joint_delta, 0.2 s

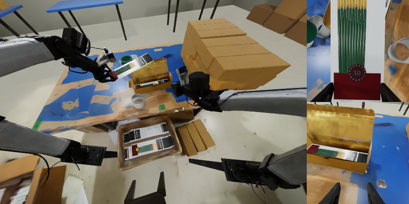R joints 42 109 59 25 11 5, 413 -70 129, 79 45 -43, 50 -87 0, 43. L joints -5 96 83 -49 19 48, 405 308 193, 41 -36 -84, -81 -57 -16, 73. Camera 31 17 528, 52 8 -85, 8 -100 -4

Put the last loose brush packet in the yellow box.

R500500500500500500499 L459567589486468501489
